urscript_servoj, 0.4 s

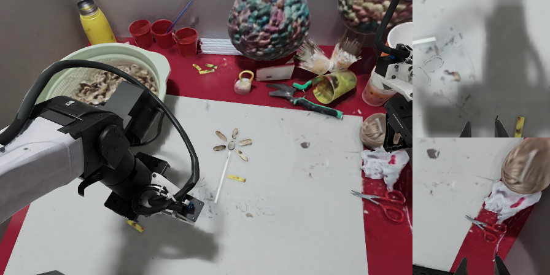R joints -8 93 80 -78 0 -25, 281 -268 139, -1 0 -100, 30 -95 -1, 23. L joints -19 78 46 -58 16 93, 180 119 57, -8 -25 -96, -93 37 -2, 20. Camera 51 5 551, 48 7 -88, 8 -100 -4
servoj([-0.1376, 1.6301, 1.4045, -1.3652, 0.0048, -0.4401]) # right
rq_move(190) # right
servoj([-0.3312, 1.3550, 0.7957, -1.0074, 0.2753, 1.6177]) # left
rq_move(200) # left

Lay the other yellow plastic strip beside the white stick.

servoj([-0.2560, 1.2231, 0.7044, -1.0636, 0.1377, 1.7420]) # left
